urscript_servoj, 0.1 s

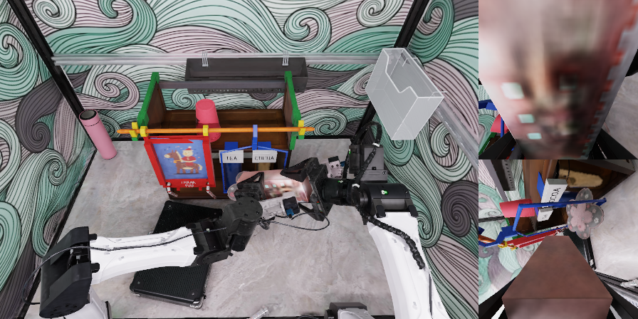R joints 1 65 71 -57 -48 54, 260 -181 322, 44 74 -50, -34 -38 -86, 93. L joints -68 99 72 12 -41 52, 291 -117 283, 88 -42 -20, -36 -34 -87, 71. Camera -127 -54 880, 65 0 -76, -1 -100 -1
servoj([0.0152, 1.1352, 1.2430, -0.9880, -0.8321, 0.9491]) # right
rq_move(14) # right
servoj([-1.1852, 1.7293, 1.2501, 0.2026, -0.7143, 0.9059]) # left
rq_move(72) # left

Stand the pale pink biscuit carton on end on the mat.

servoj([-0.1488, 1.1430, 1.3834, -1.3193, -0.8645, 0.5060]) # right
rq_move(13) # right
servoj([-1.1926, 1.6937, 1.2183, 0.2294, -0.7128, 0.8522]) # left
rq_move(86) # left
